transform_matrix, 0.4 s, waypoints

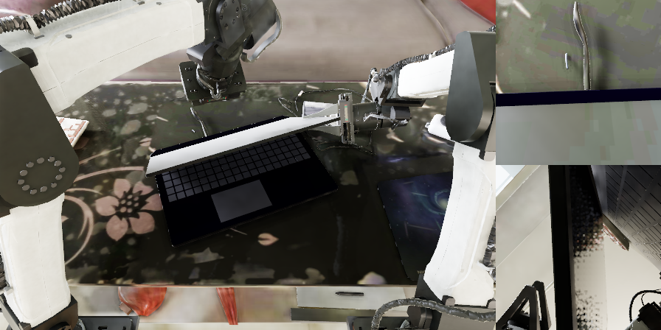R 405 -141 102, 7 98 -20, -68 -10 -73, 19. L 389 66 185, 48 22 -85, 33 -94 -6, 38. Camera -81 -12 562, 62 1 -78, 0 -100 -1
right matrix: 0.734 -0.676 0.068 0.405 -0.187 -0.105 0.977 -0.141 -0.653 -0.730 -0.203 0.102; gripper: 0.019
left matrix: 0.812 0.333 0.479 0.389 0.255 -0.941 0.223 0.066 0.525 -0.059 -0.849 0.185; gripper: 0.038

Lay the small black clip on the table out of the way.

right matrix: 0.786 -0.616 0.059 0.387 -0.188 -0.147 0.971 -0.139 -0.589 -0.774 -0.231 0.102; gripper: 0.010
left matrix: 0.761 0.352 0.544 0.404 0.281 -0.936 0.212 0.067 0.584 -0.009 -0.812 0.145
